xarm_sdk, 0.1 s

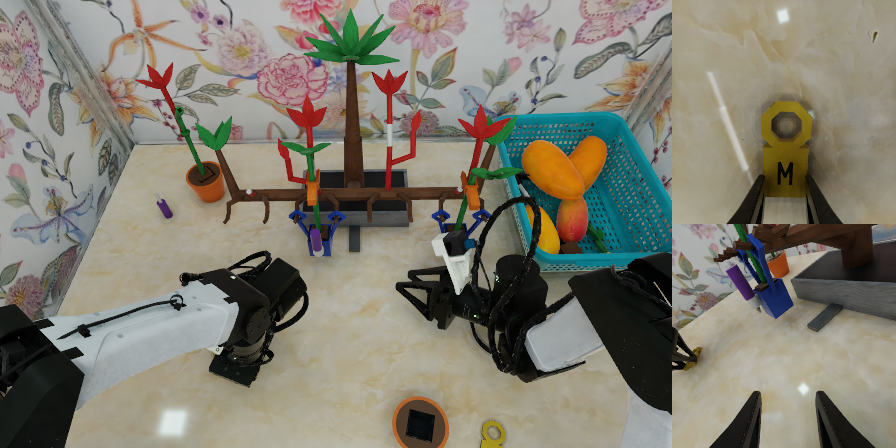R 355 -79 54, 47 85 -24, 75 -53 -40, 35. L 229 199 16, 9 24 -97, 96 -28 2, 29. Camera -2 -1 710, 59 7 -80, 4 -100 -5
right.set_servo_cartesian([354.8, -78.8, 54.0, -120.7, -62.1, -1.3])
right.set_gripper_position(319)
left.set_servo_cartesian([228.9, 199.3, 15.8, 178.8, -15.0, 74.0])
left.set_gripper_position(267)

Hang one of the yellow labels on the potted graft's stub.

right.set_servo_cartesian([354.7, -78.8, 53.8, -120.7, -62.1, -1.3])
right.set_gripper_position(321)
left.set_servo_cartesian([224.1, 201.0, 16.8, 180.4, -15.0, 73.5])
left.set_gripper_position(219)
